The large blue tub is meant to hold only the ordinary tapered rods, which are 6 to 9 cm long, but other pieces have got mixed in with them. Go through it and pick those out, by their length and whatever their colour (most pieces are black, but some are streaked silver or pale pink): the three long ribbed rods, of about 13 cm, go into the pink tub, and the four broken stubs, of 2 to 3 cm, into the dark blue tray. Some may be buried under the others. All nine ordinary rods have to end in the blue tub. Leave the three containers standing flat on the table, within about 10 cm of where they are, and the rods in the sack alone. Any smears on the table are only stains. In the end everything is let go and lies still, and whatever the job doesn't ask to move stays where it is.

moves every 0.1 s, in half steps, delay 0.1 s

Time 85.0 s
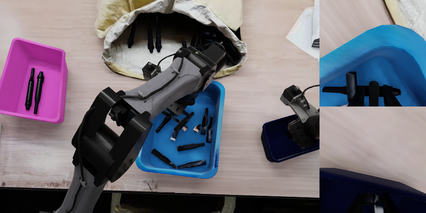C568 R590698309487597520587502549030 L508697331480597513560502580030

L502518500
L500516500
L500518500
L500514500
L502508502
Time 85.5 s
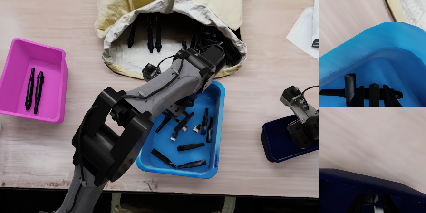C568 R590699309487597520587501549030 L507698330480597513560502580030

L502504502
hold
hold
hold
hold
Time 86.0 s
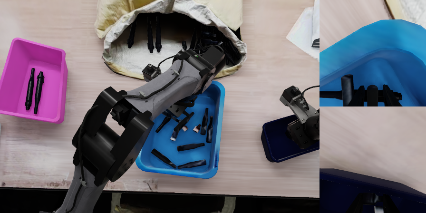C568 R590699309487597520587501549030 L508699331481597514560500580030

hold
R500500498500500500516 L500500498498500500470
R500500498500500500516 L500500498498500500470
R500498500500500500514 L500500498500500500487
L500498498500500500487
L500498498500500500487
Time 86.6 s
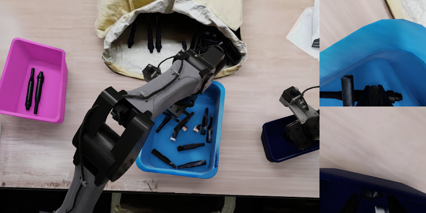C568 R590699309487597520587502549044 L508699331480597514560501580014

R502498502
R502482502 L500484498
R502466502 L500468498
R503436504 L497442480
R503406504 L494418464
R503406504 L496414440
R500418498 L495414420503498495490
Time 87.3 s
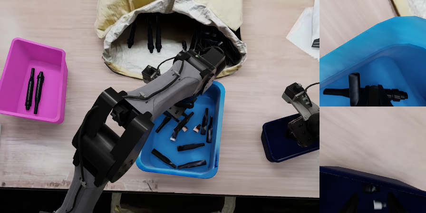C568 R591694310487597520587502549044 L507697328479597512561503579014

R496442490 L491432420503498495490
R494460489 L486454417
R497464492 L486470417501494496490
R500464498 L488474425501494496490
R500464502 L497482430505494491490
